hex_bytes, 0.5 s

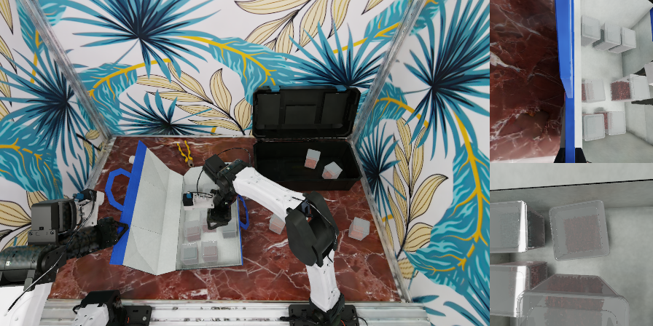R -102 765 370, -41 90 -17, -7 15 99, 50. L -315 639 286, 34 73 60, 88 -47 7, 5. Camera 884, 1 78 62, 100 -1 0

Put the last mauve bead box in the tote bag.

6F78209CC81B7DF80B942800800800800800800FFF
